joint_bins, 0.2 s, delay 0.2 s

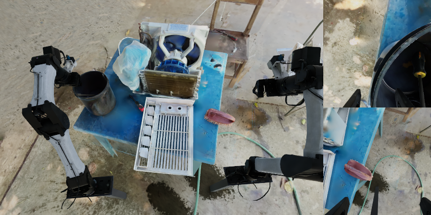R joints -13 76 97 -83 -6 -11, 275 -419 307, 48 0 -88, -1 -100 0, 95. L joints 11 128 132 -77 5 18, 490 458 173, 31 -3 -95, -13 -99 -1, 48. Camera -110 24 882, 51 -1 -86, -7 -100 -3

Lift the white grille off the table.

128 128 128 128 128 128 255 125 88 76 146 129 123 130
